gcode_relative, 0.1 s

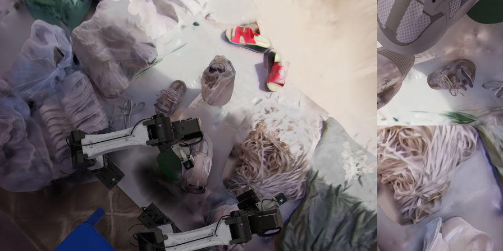R 303 -354 431, 46 -12 -88, -25 -97 0, 94. L 283 5 468, 20 -4 -98, -91 37 -20, 94. Camera 178 -137 1647, 13 12 -98, 70 -72 0

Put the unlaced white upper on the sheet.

T1 G91 G1 X0.0 Y0.0 Z0.0 A0.0 B0.0 C0.0 S94.6
T2 G91 G1 X-4.5 Y-9.4 Z0.6 A0.0 B-0.2 C-2.5 S94.6
